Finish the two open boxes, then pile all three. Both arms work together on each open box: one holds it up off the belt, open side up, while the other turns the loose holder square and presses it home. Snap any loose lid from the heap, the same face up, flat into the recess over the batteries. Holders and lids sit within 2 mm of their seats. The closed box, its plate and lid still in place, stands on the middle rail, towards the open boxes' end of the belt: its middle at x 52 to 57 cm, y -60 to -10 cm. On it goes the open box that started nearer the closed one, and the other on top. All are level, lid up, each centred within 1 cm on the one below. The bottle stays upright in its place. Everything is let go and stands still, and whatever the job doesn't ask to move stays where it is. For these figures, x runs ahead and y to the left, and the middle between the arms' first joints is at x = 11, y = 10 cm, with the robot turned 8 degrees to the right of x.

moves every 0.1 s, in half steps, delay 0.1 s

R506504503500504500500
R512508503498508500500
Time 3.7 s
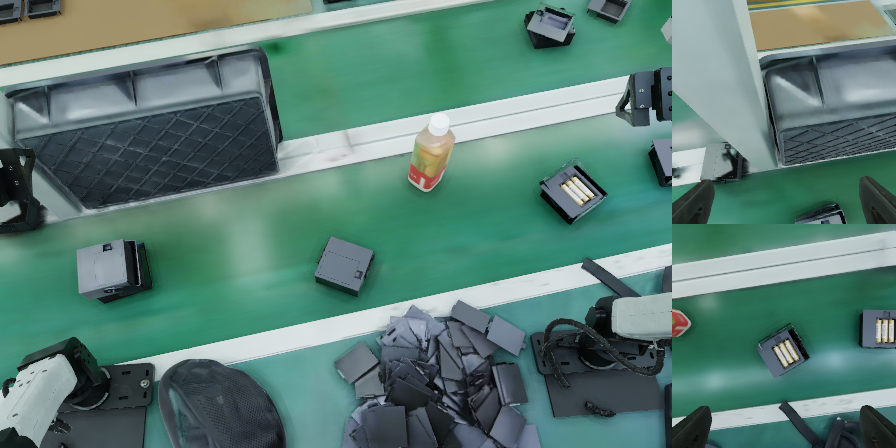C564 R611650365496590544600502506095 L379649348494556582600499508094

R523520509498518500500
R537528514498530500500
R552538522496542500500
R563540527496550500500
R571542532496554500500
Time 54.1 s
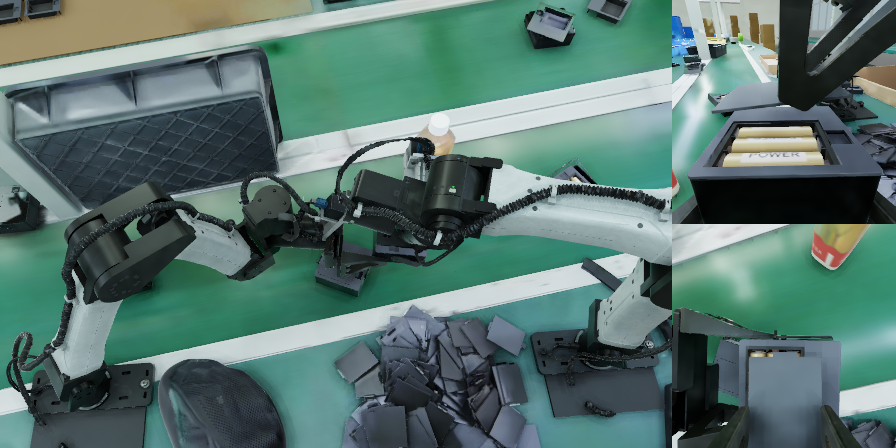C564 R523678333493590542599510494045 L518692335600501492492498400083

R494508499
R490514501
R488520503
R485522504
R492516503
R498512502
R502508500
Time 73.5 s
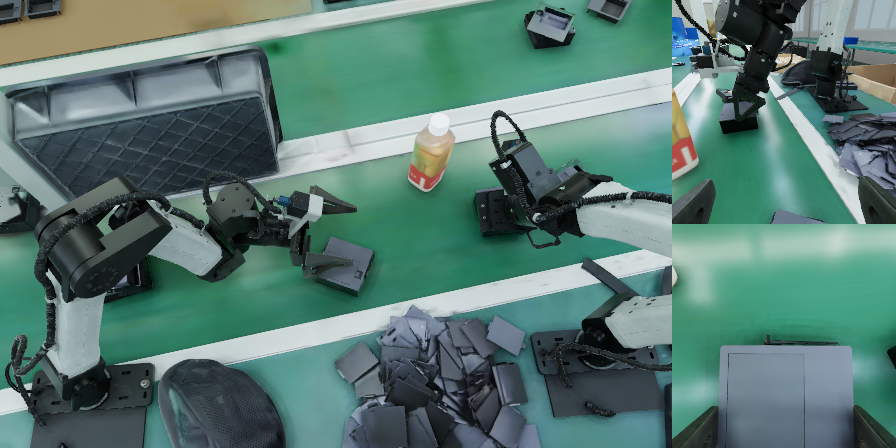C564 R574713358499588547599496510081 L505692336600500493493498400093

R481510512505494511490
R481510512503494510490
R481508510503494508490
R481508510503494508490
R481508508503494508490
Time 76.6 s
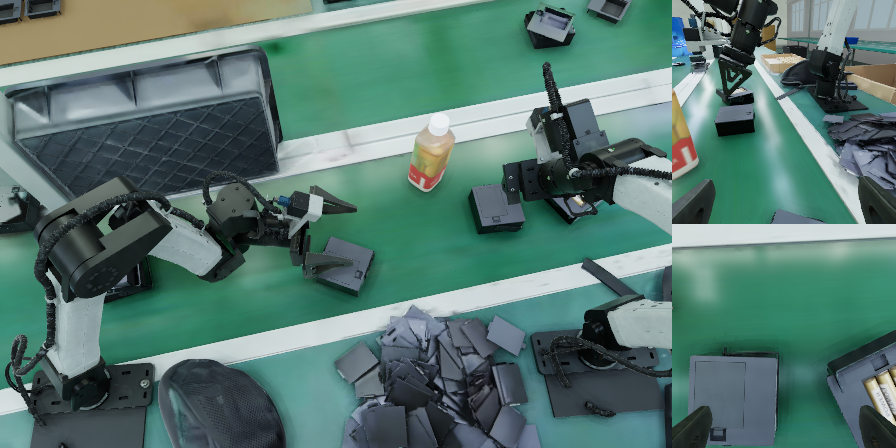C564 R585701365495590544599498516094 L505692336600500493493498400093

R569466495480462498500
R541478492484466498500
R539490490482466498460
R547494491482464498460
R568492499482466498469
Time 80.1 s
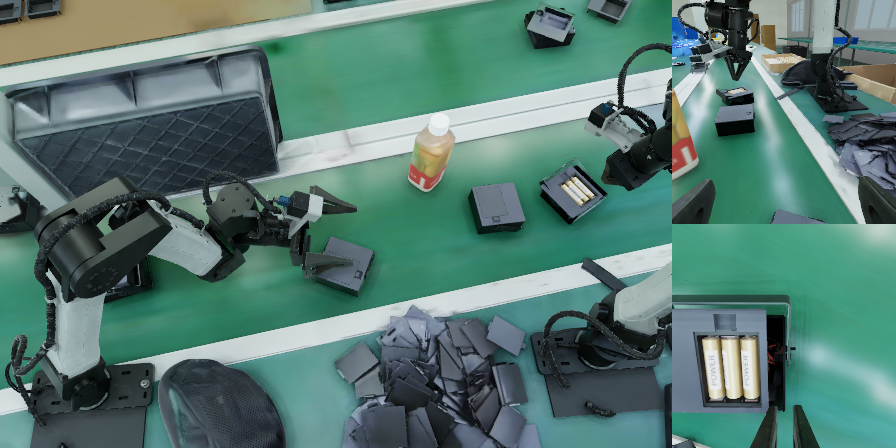C564 R621707369486597518583501556011 L505692336600500493493498400093

hold
R502498504
R502498504
R502498504
R502498504
R502498504
R502498504
R502498504
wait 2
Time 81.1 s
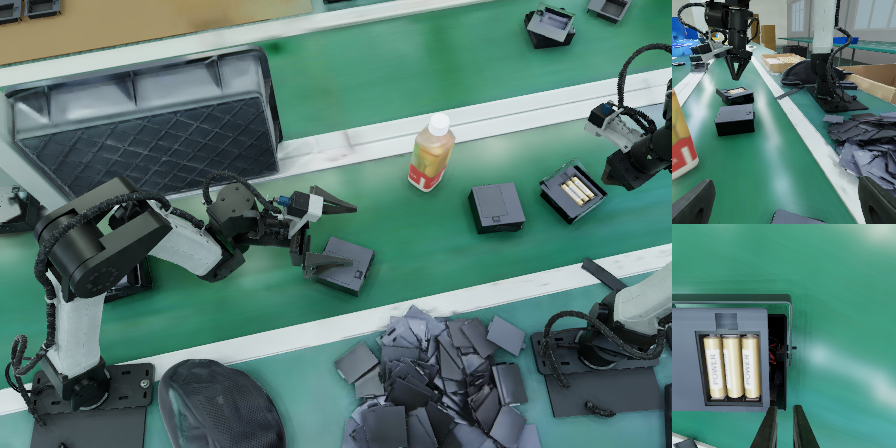C564 R621707369486597518583502556011 L505692336600500493493498400093

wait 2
R500506502
R502512502
R502512502
R502516502
R500520502504500498500
R502522502
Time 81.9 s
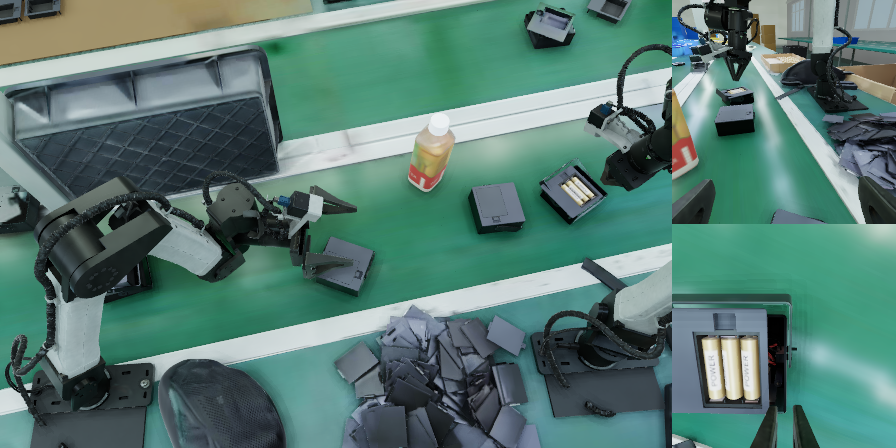C564 R621708370486597518583502556011 L505692336600500493493498400093

R500520500
R500514498
R498514498
R498514496
R499514494
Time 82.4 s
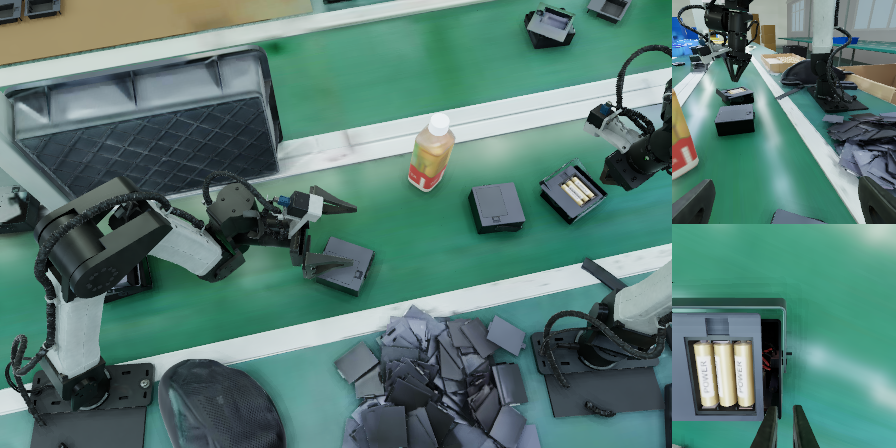C564 R622709370486597519583500556011 L505692336600500493493498400093

R499512494
R498506498
hold
R500506500
R500512498
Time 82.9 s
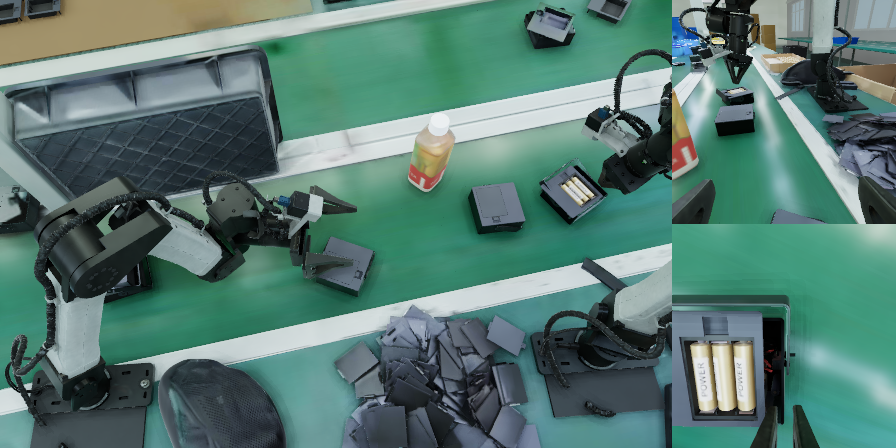C564 R621710370486597519583501556011 L505692336600500493493498400093

R500516498
R500518500
R500514502
R500514502
R500514502
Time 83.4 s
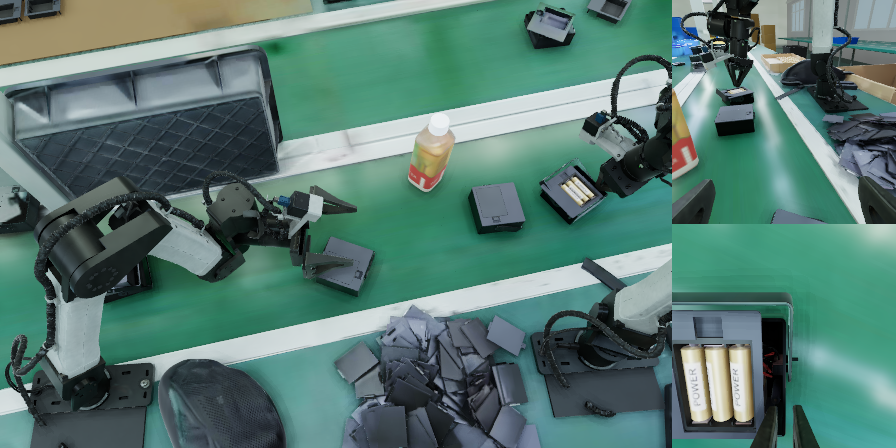C564 R621713369486597519583501556011 L505692336600500493493498400093

R500518500
R500520500
R502514500
R502506502
hold
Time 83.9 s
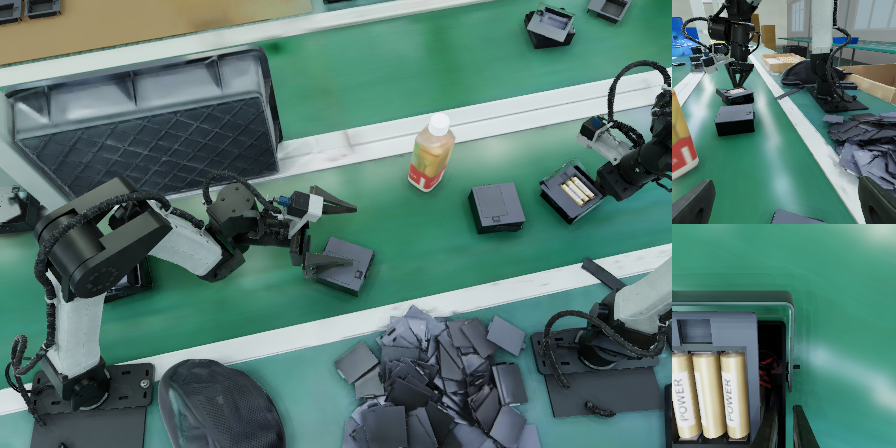C564 R621716370486597519583501556011 L505692336600500493493498400093

hold
hold
hold
R500500498498500500490
R500500498498500500490
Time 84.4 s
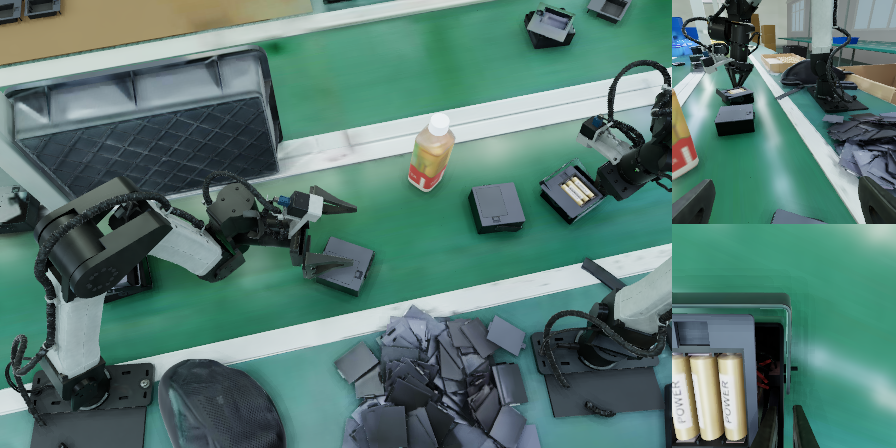C564 R621716370486597519583501556002 L505692336600500493493498400093

hold
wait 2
R500494500 L495496493500504500500
R500490500 L489494487500508500500
R494472495500498500499 L480490476500516502500
R491454489 L472486465502524502500
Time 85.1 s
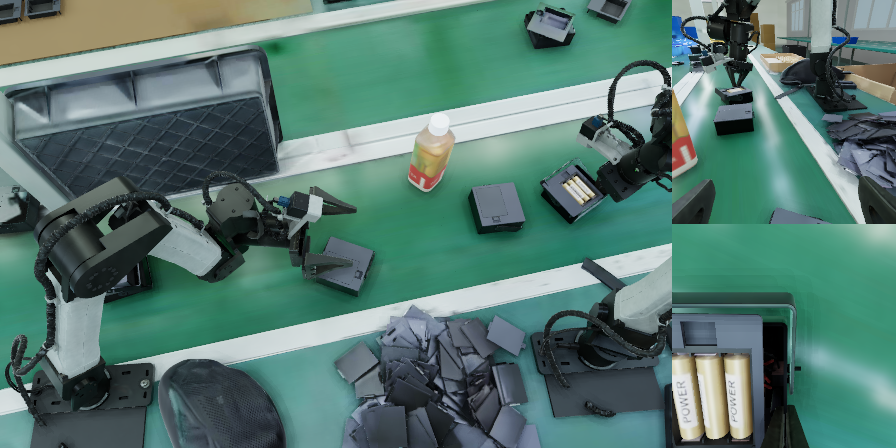C564 R621716370486597519583500556002 L504693335600501491491497400093

R475434475502494502499 L468476458502534500500
R461414468506490503499 L467468452506540499500
R461412474510490501499 L472468457506536497500
R449418466510488503499 L478474457506536497500
R440428457508486505499 L482478462504538496500
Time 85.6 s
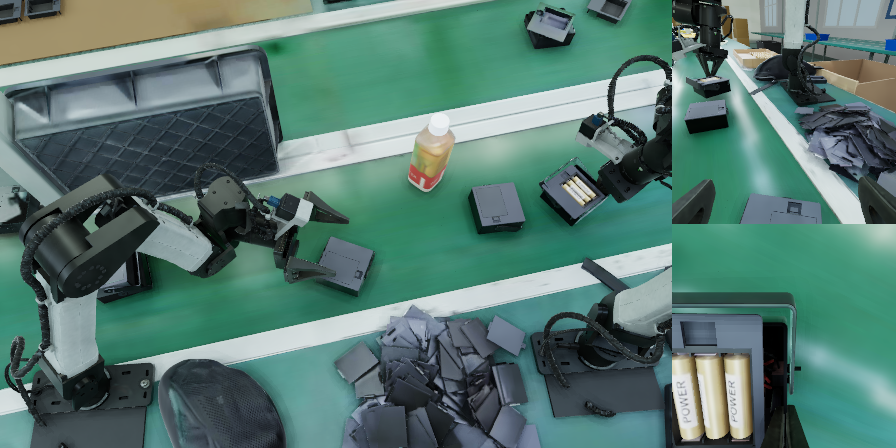C564 R617707365486597519580500560002 L499692330597503474474495403093

R431428450507486507499 L484478466505538494500
R446446458505490507499 L490476477507530495500
R441458451503492508499 L498478482507528495500
R433466447499492510499 L502484482505526494500
R420462439501490510499 L504488480503528494500
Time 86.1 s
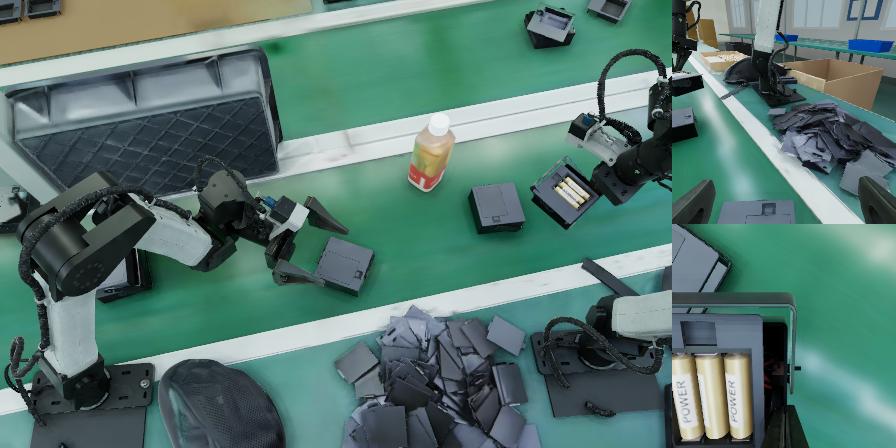C564 R608699360484596521575498566002 L497690326592502460460496408093

R437462451503494510499 L502494484502522496500
R437468451503498510499 L508502483500520498500
R431472448501498510499 L512502481500518498500
R418472443501494508499 L520502480500518498500
R439474453501498508499 L516502482498514500500
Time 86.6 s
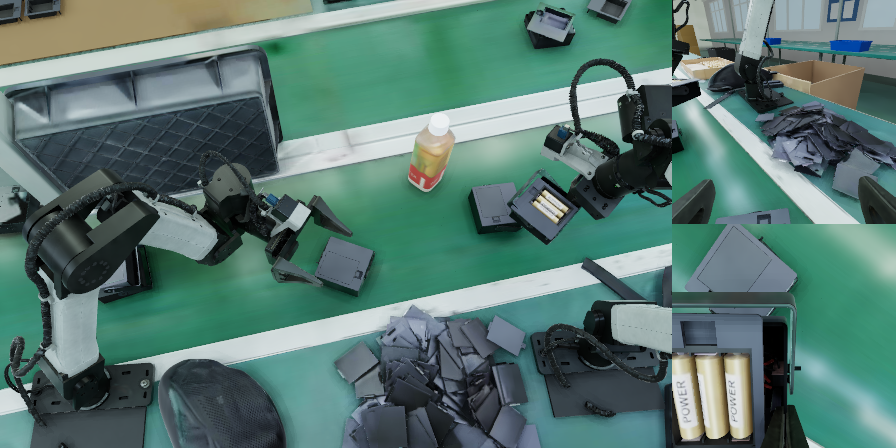C564 R595694351480596521569499573002 L498689324588501452452499412093

R444478458501502506499 L518502480498512500500
R442484456502504504499 L518502482498510500500
R427482450504500504499 L522502484500508500500
R448480462504504504499 L520502486500508498500
R451482469504508504499 L517502490
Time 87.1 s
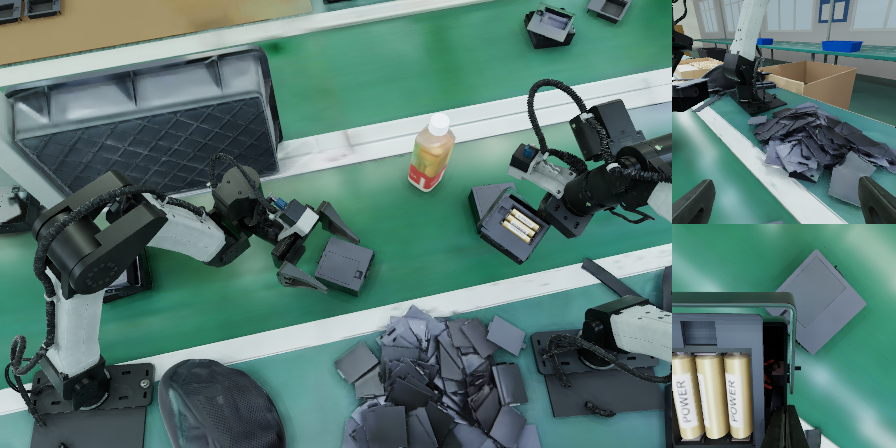C564 R578691341475595518561501579002 L501689321585500448448498415093

R447484470504510502499 L515504494
R429482464506504503499 L515502494
R446480476508506505499 L515500494
R447478484510510505499 L515500496
R439476489511512507499 L512500497
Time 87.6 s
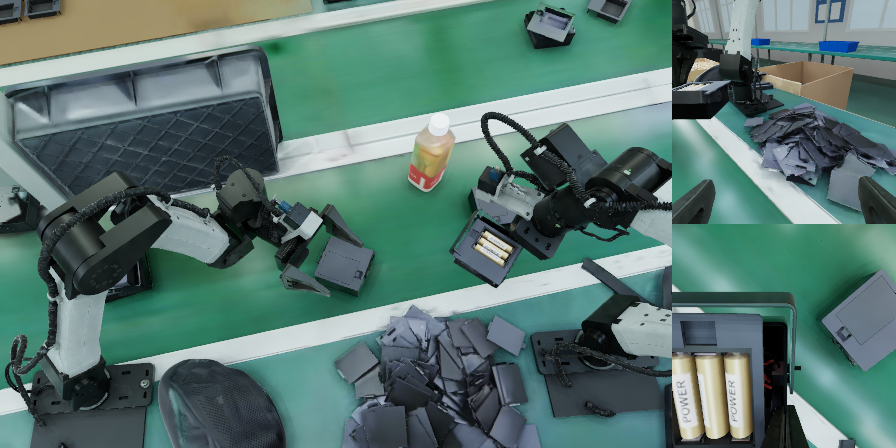C564 R568692333477596515559502580002 L502690320584500446446498416093

R419474483511506507499 L510500499
R430470498513508511499 L510500499
R425464506515510514499 L510500499
R417462503516510516499 L508500499
R402462495514506516499 L504500498
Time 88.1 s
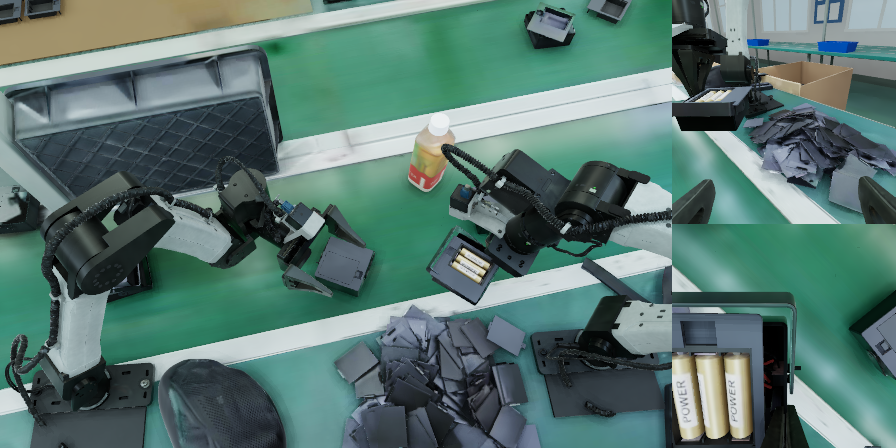C564 R557693326480597514557500582002 L503690320584500446446498416093

R418464499514506518499
R417464503514508518499
R411462501514508518499
R398462495512504517499
R411462501512506519499
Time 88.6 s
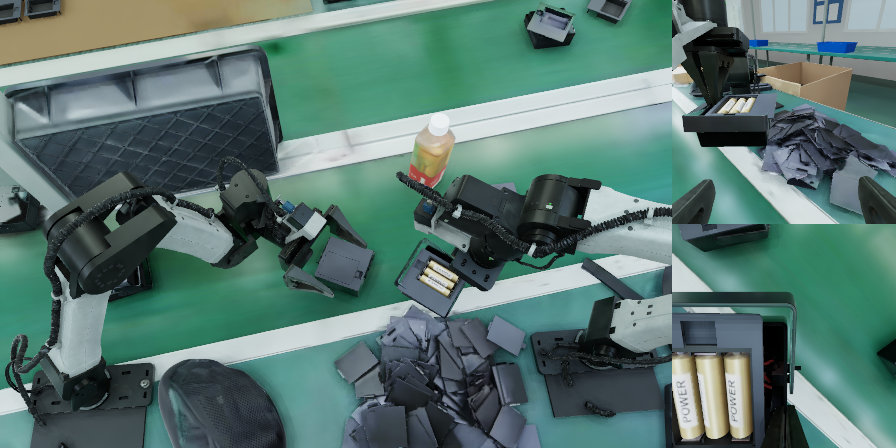C564 R545692321480597514554499584002 L503690320584500446446498416093

R423462504512508519499
R433462505512506517499
R433464503510504517499
R437466505510504517499
R445466506510504517499
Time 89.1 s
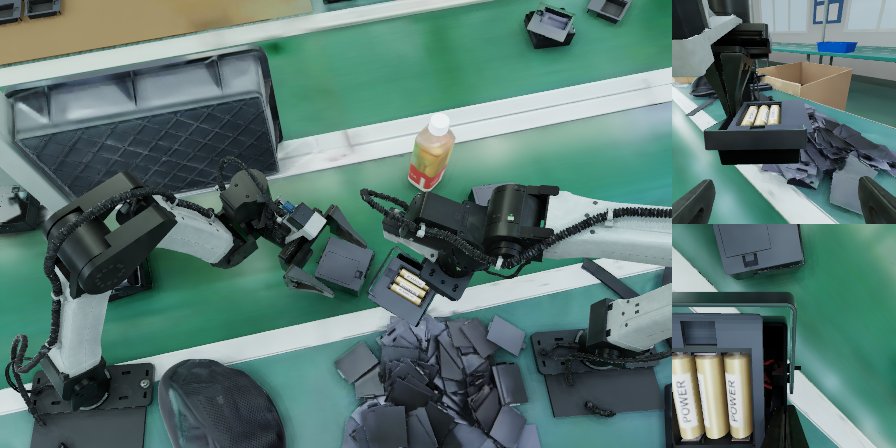C564 R534692318480597514553499585002 L503690320584500446446498416093

R451464509510504517499
R453464509510504517499
R455464509510504517499
R455464509510504517499
R455464507510504517499
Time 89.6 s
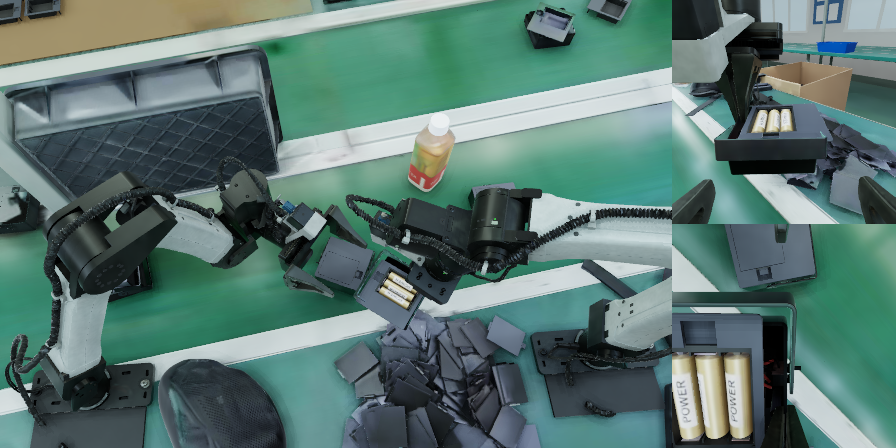C564 R530692317479597514553499585002 L503690320584500446446498416093

R457464509510504517499
R462464512508504517499
R466466512508504515499
R470466513508504515499
R472466513508504515499
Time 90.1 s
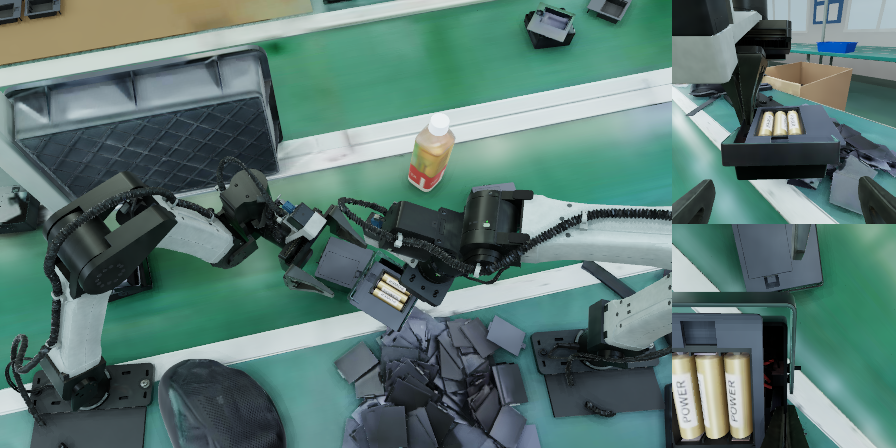C564 R528692317479597514553499585002 L503690320584500446446498416093

R474468513508504515499
R474468513508504515499
R477470512508504515499
R483478508507502511499
R490484503505500509499
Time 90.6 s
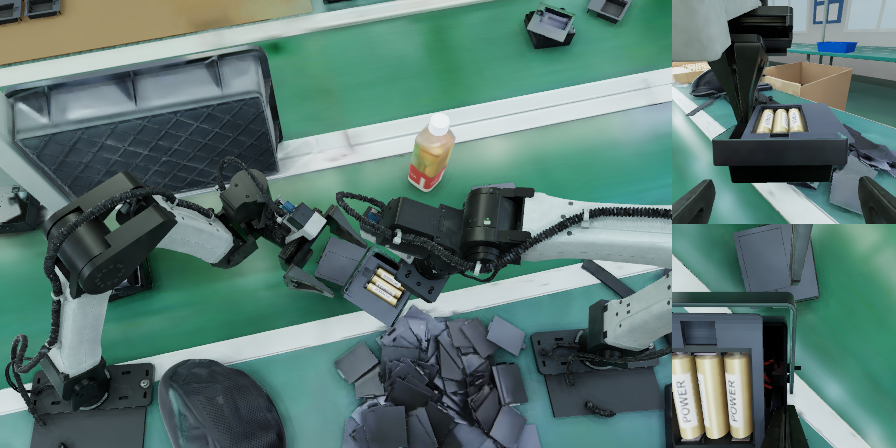C564 R525689318475595518555499584002 L503690320584500446446498416093

R496488502503500506499
R498490500
R500492500
R502494500
R502496498
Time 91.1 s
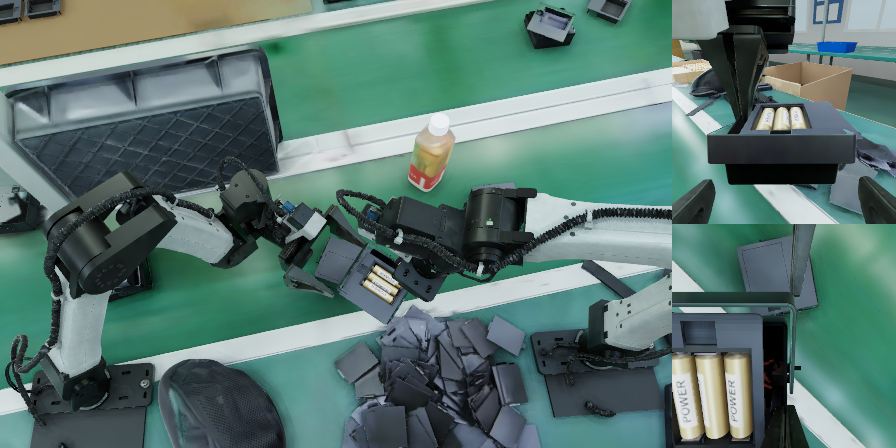C564 R524688318473594519555499584002 L503690320584500446446498416093

hold
R502504498
R502504498
R502504498
R502504498
R502504500
R502504500
R502504500
R502504500
R502504500
R502504500
R502504500 L506502497502498500500
R502504500 L511504495504498500500
R502504500 L511504495
R502504500 L508502497
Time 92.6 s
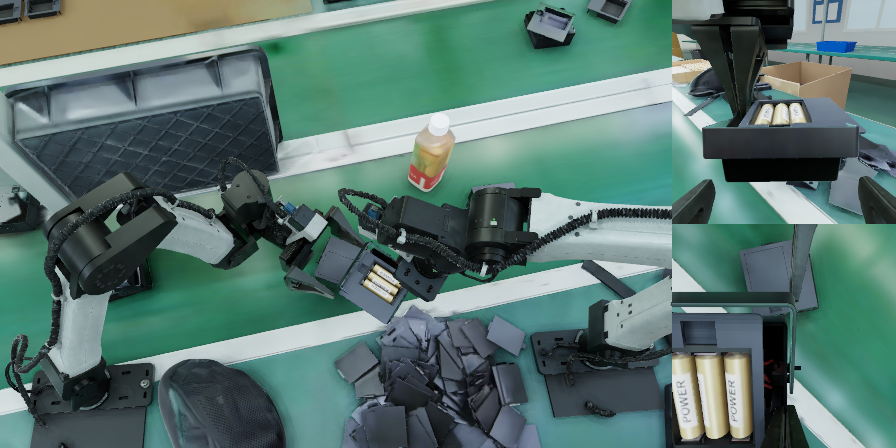C564 R524687318472594519555499584002 L504690319584500445445499416093

R502504500 L504500500
R502504500
R502504500 L510498497
L519500492
L523500488
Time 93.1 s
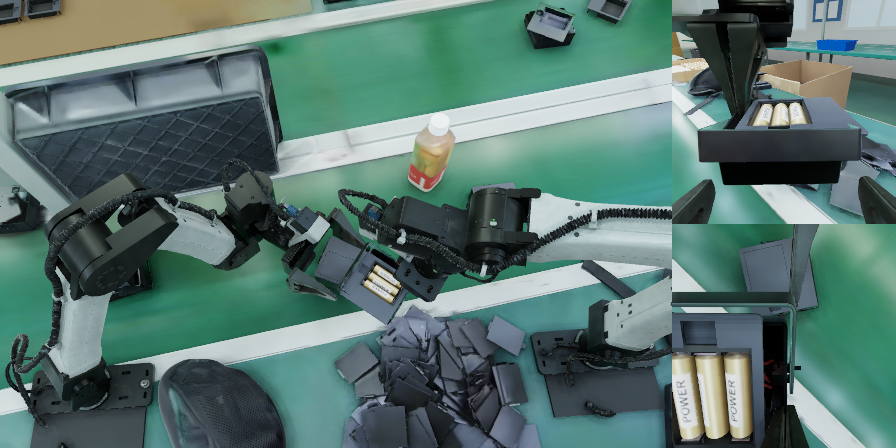C564 R524688318472594519555499584002 L504690319584501445445499416093

L523502488
L519506494
L517508496
L517506496
L517506494
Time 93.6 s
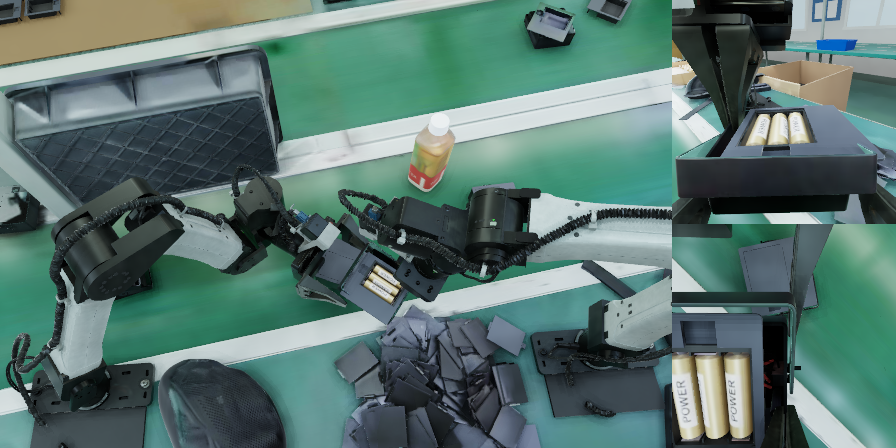C564 R524688318472594519555499584002 L508690316584501445445500416093

L513504495
L508504499
L504504502
L504504502
L504504502
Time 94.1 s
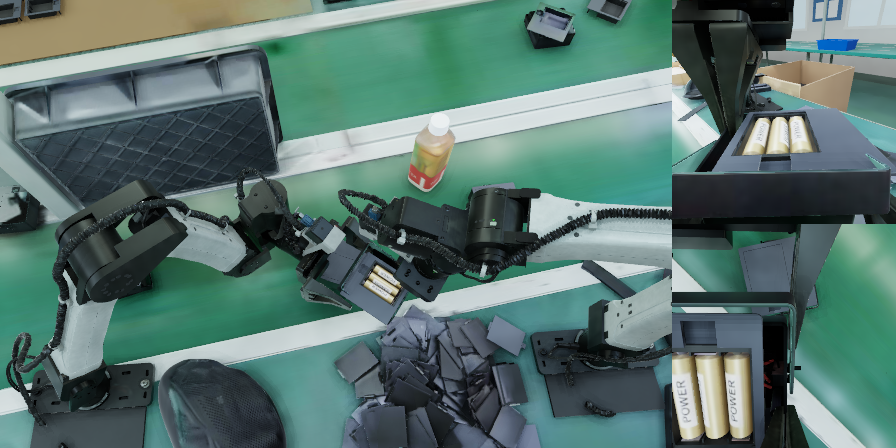C564 R524688318472594519555499584002 L510691315584501446446500416093

L502504502
L502502500
hold
hold
L500500500500500500467
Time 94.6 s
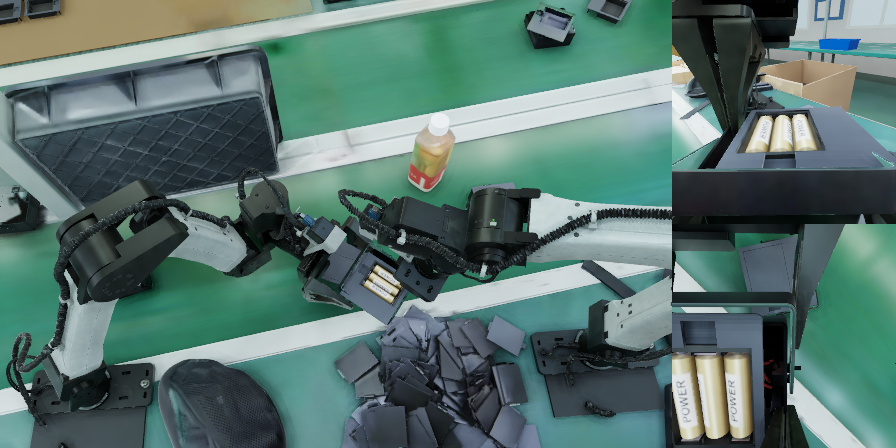C564 R524688318473594519555499584002 L510691316584501446446500416093

L500500500500500500467
L500500500500500500478
L498500498500500500478
L498500498500502500478
R500500500500500498514
R500500500500500498510
R502500500500500498507
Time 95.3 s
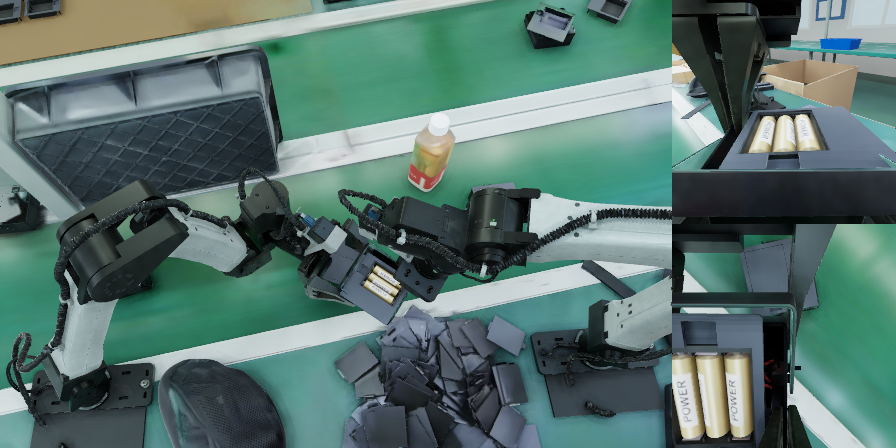C564 R524688318472594519554499584013 L510692316585502447447498415082

L500492500
L500488500
L500488500
L500488500
R502496500 L500490500
R502490500 L500490500
R502478500 L500490500
R504468500 L500490500
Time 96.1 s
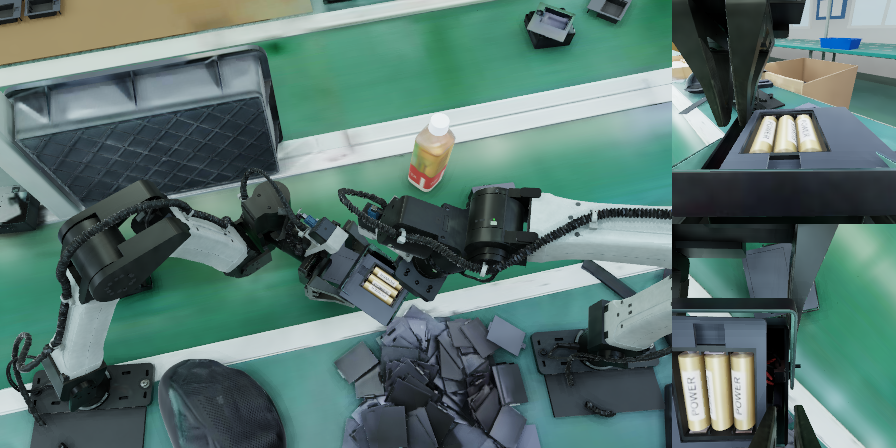C564 R524687318471594519554500584012 L510692316585502447447497415082

R506460499 L500490500
R506458497500500496500 L500490500
R501466490502500500515 L500492500
R498476484506502505515 L500492500
R485488474510502515537 L500494500
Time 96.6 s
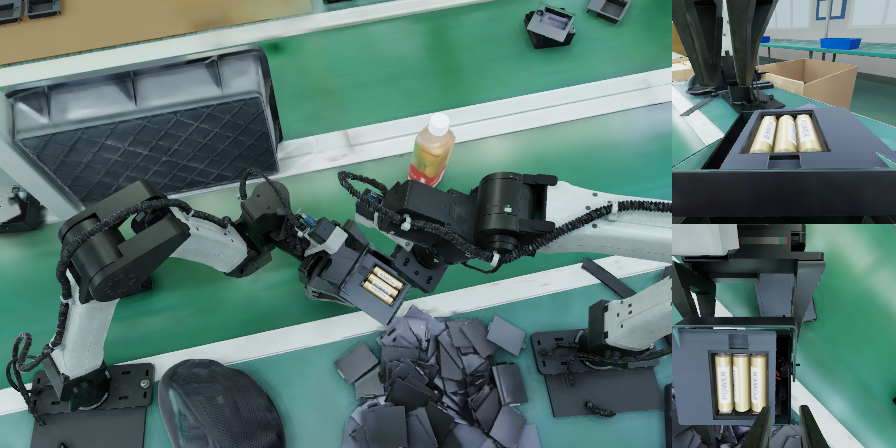C564 R521678318467592520554500584027 L510692316585501447447499415082

R473490471515502526529 L500494500
R463492474518504536540 L500494500
R456492479520506540530 L498496500
R463486492516508534518 L498496500
R464490496513508532512 L498496498
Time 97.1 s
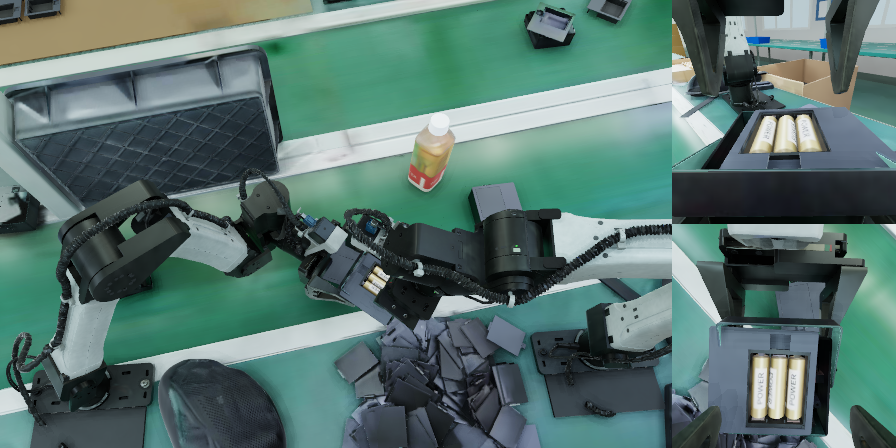C564 R517680311456585527552499585085 L510692316585501447447499415082

R468494499511508529510 L498496500
R478504498509506525505 L498496500
R484504498506504519500
R488502503504504517500
R490492503504504515500
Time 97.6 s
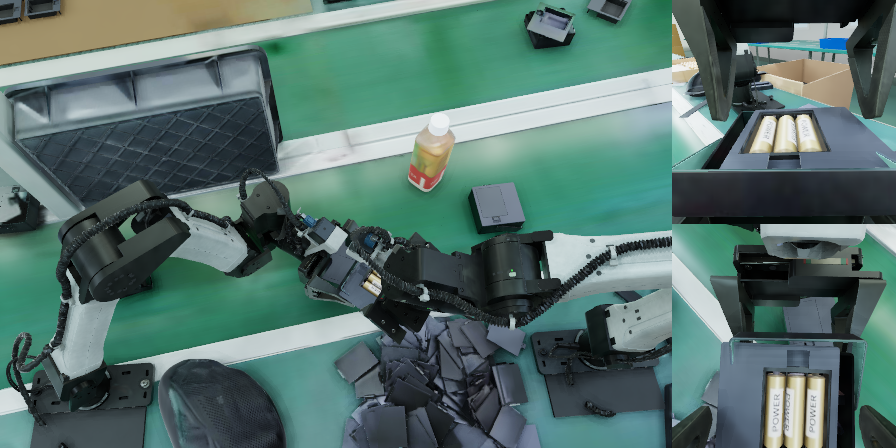C564 R514683310450580532554500584094 L510692316584501446446499416082

R494496501503504512500
R496500500503504510500
R498504500501502510500
R498504500501502508500
R498502500501502508500
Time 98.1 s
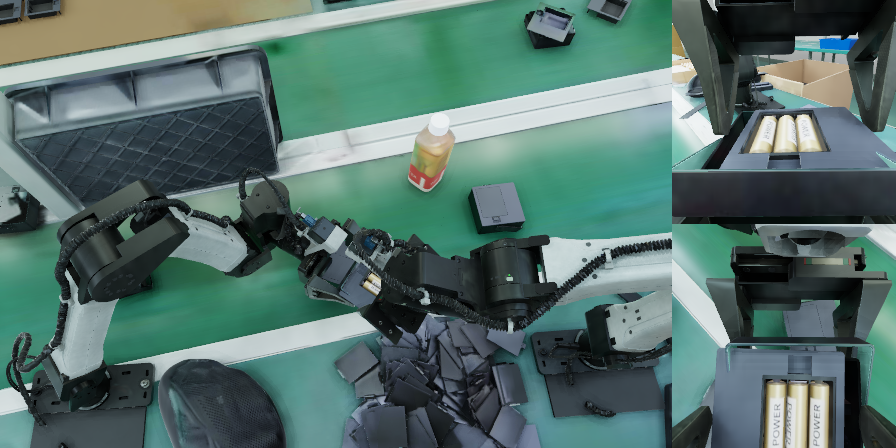C564 R513684311448579533554501584094 L510691316584501446446499416082

R498502500501502506500
R498502498501502506500
hold
hold
hold
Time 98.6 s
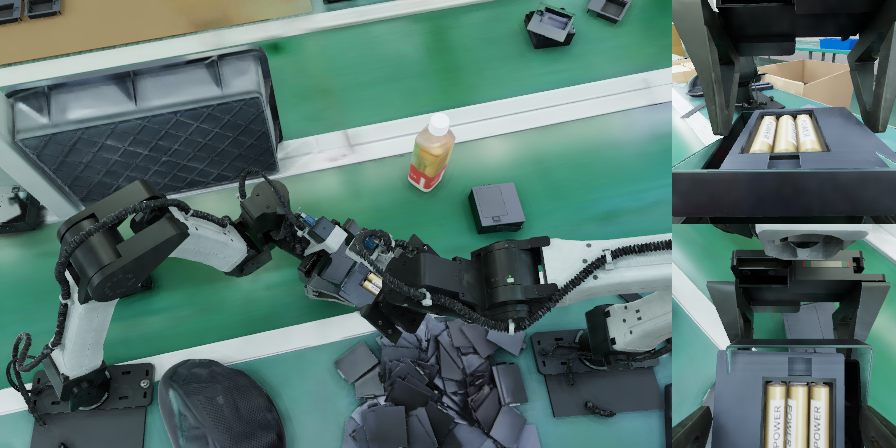C564 R513684311447578534555500584094 L510691316584501446446499416082

hold
hold
hold
hold
hold
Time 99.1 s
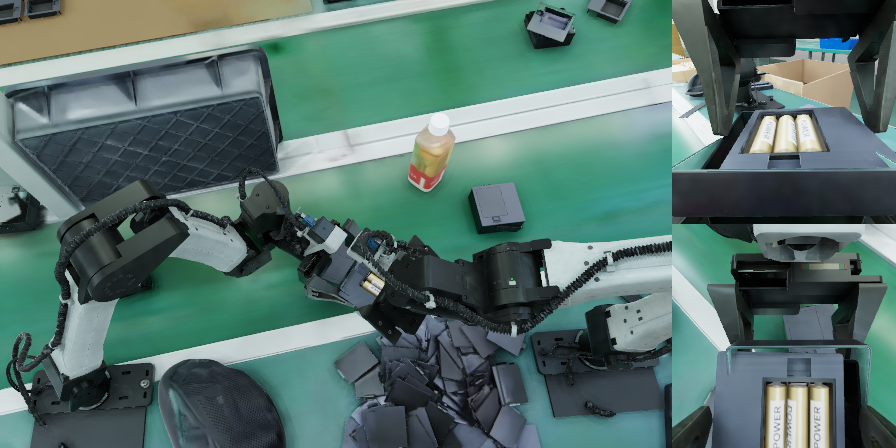C564 R513684311446577535555501583094 L510692316584501446446499416082

R502502498498498500476
R502502498498498500476
R502502500498500498487
R504502502500500498491
R504502502500500498491
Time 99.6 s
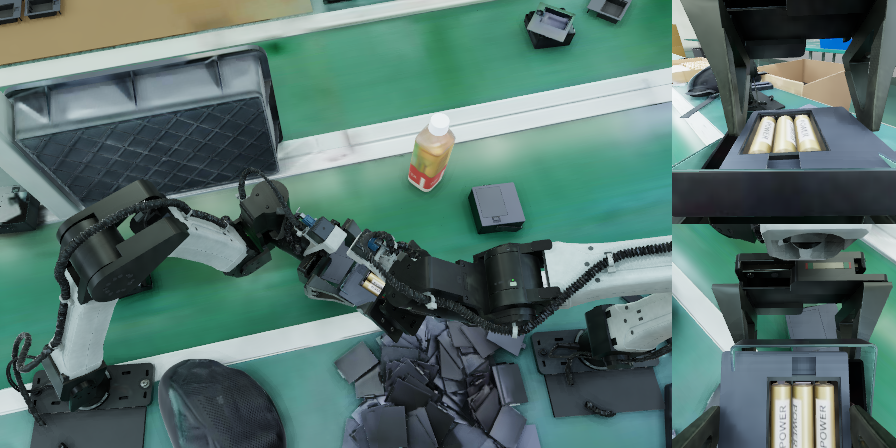C564 R512684310445576534555502584081 L510691316584501447447499416082

R504502502500500498491
R504490502
R504478500
R502462500
R502448500
R502440500500496498490 L502504500
R502438500 L502514500495500506490
R500448500504480500490 L502520498495500508490
R500460498506464499490 L500518500495500508490
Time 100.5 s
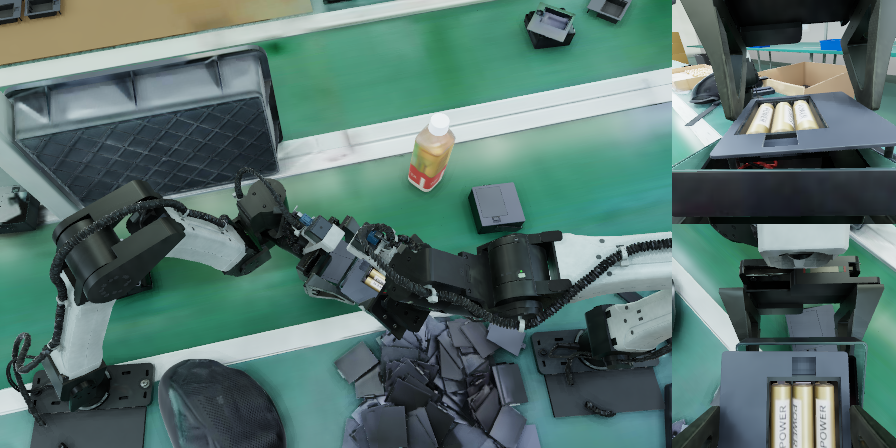C564 R513679310447578533554502584081 L510689316585500447447503415082

R500470496508450499490 L500518500495500508490
R499472492508442499490 L500518500495500506490
R497476488508438499490 L502516500495500506490
R498484484508436499490 L502516500495500506490
R498486482508434499490 L500516500495500506490
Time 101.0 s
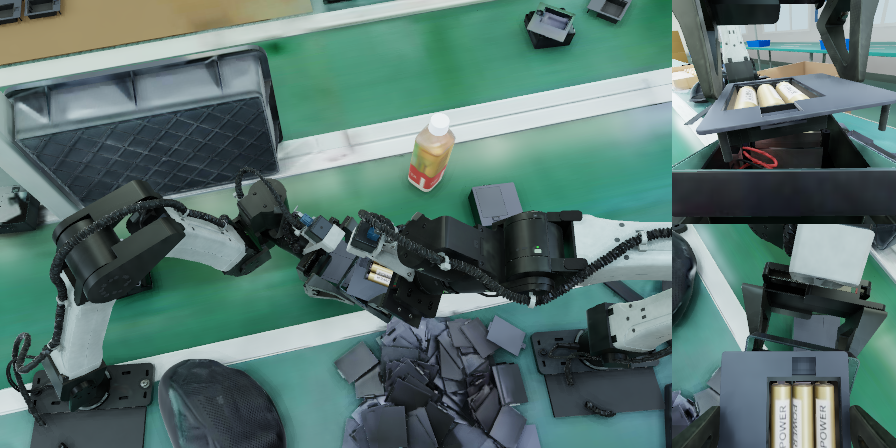C564 R514676311442579519529498596081 L510689316585500447447502415082

R498486480508432499490 L500514500495500506490
R500484480508432501490 L502514500
R498482478508430501490 L500512500
R496478477508430503490 L500510500
R492474479508430503490 L500510500
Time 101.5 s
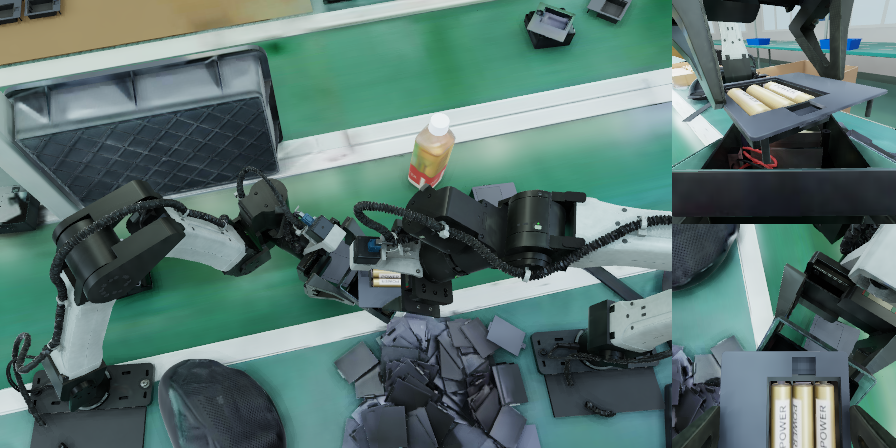C564 R516677310442582501494495600081 L510690316585501447447500415082

R488476479504430504490 L502510500
R490482477500430502490 L500508500
R495488475494430501490 L500504500
R497488472490430503490
R497488470488432503490
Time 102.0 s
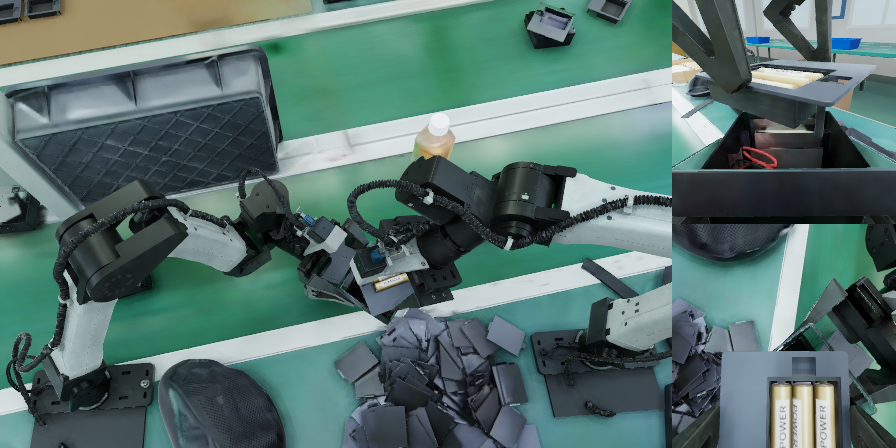C564 R516675309447583481459495591081 L510691316585501447447499415082

R501490468486432502490
R504490466484432502490
R505490468482432502490
R507490469482432502490
R512490467480434502490
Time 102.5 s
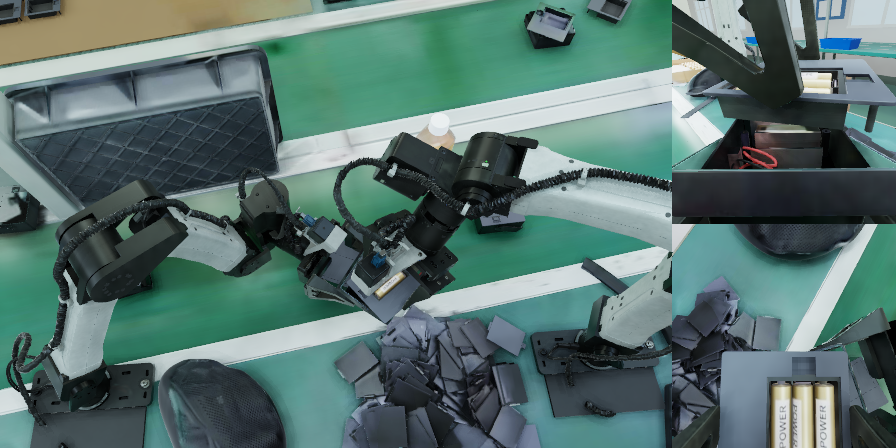C564 R515676308459582460430500571081 L510691316585501447447499415082

R513494475482450502490
R512496481482466500490
R509494487484480500490
R503492492486486500490
R500494496486490502490
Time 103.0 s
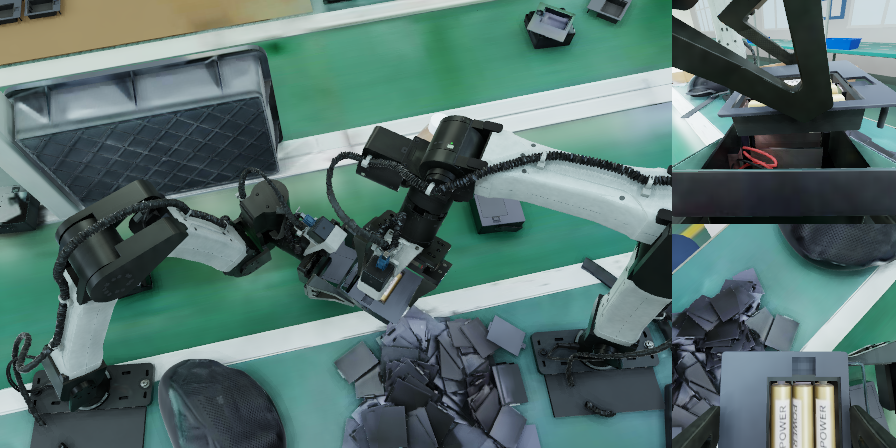C564 R516677307468581451418502557081 L510691316585501447447499415082

R499494494486494500490
R499492490486494500490
R500492486486496500490
R500492486486496499490
R500492486486496499490
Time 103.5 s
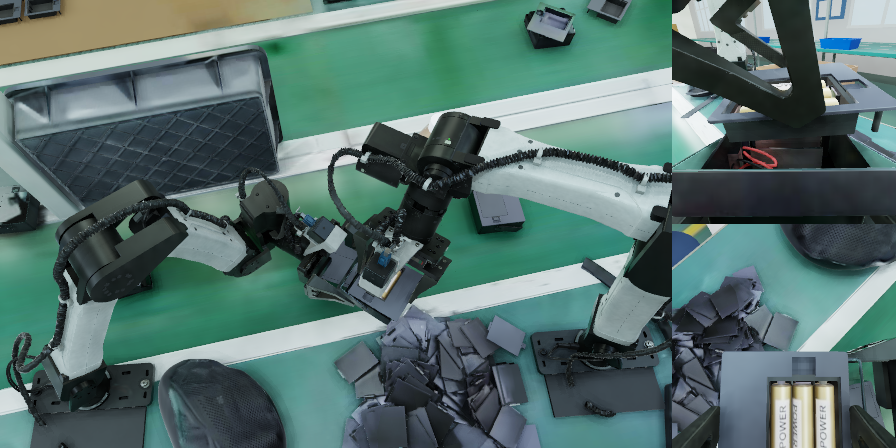C564 R516677309468581450417501555081 L510691316585501447447499415082

R500492486486496499490
R499492488488496499490
R501492490492498501490
R503494494
R502496498
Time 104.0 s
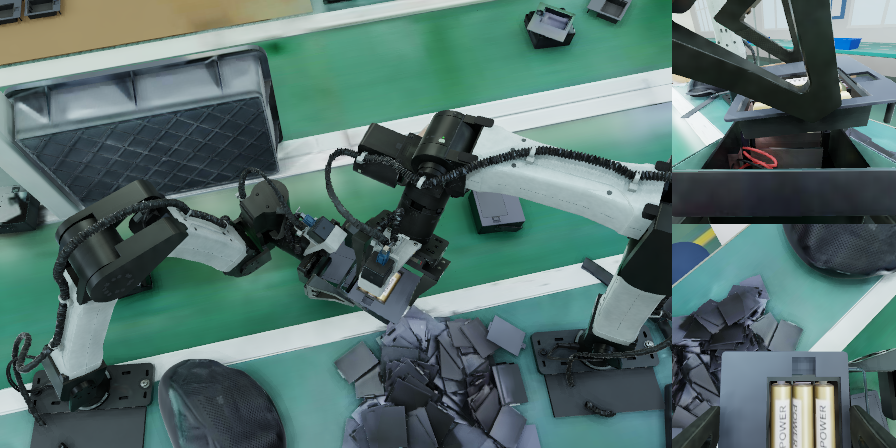C564 R516677307469578446416504554081 L510691316585501447447499415082

hold
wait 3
R499506506
R499510512
R498516516
R496520518
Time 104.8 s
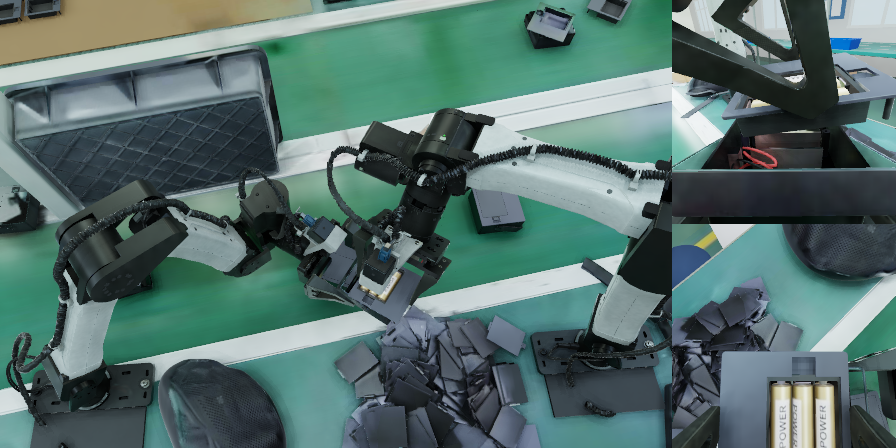C564 R516676308468577445416504554081 L510691316585501447447499415082

R495520513
R495520508
R496516504
R496512504
R493516507
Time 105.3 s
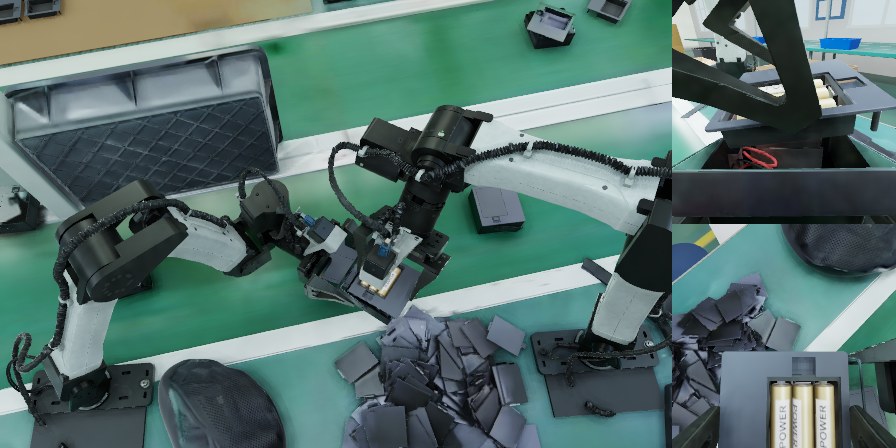C564 R516677309468577445416504554081 L510691316585501447447499415082

R493518511
R490520517
R490518521
R488518521
R487514523
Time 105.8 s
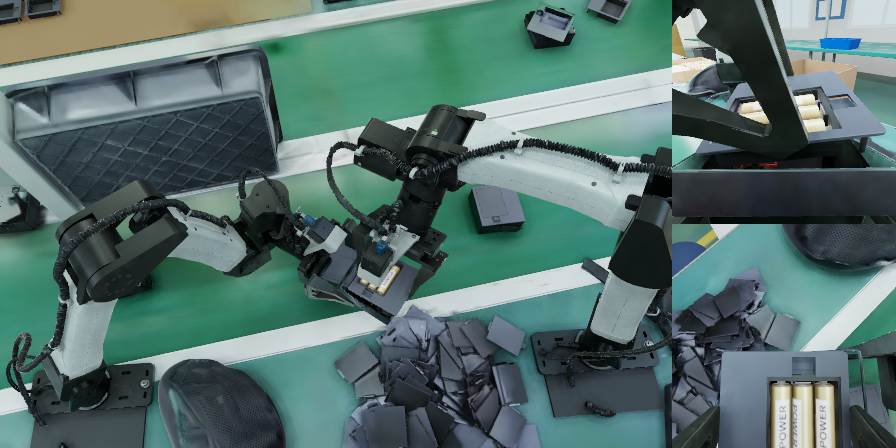C564 R516680311469577444416506554081 L510691316585501447447499415082

R486512517510500505490
R487512511515500508490
R489514507525500511490
R496518504531502509490
R496518502537504512490
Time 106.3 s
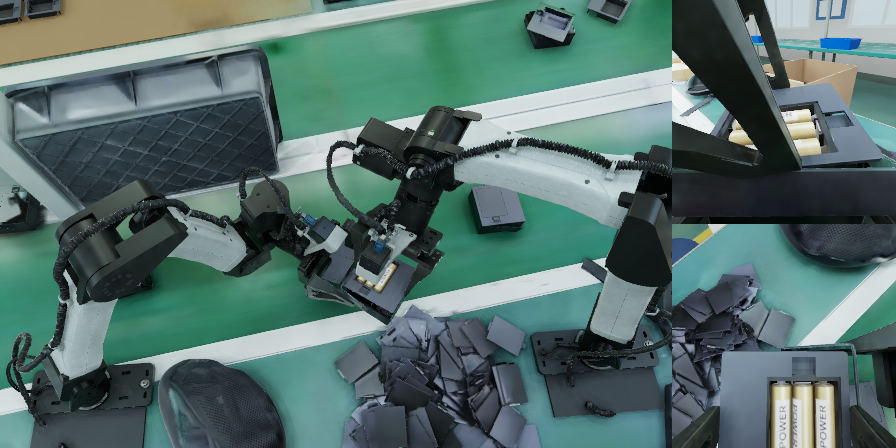C564 R515682312467578446416502554081 L510692316585502447447498415082

R496520502535506510490
R493520505529506507490
R493520509524506505490 L500496502
R495522510518506502490 L500496504
R495526508516504500490 L500496504
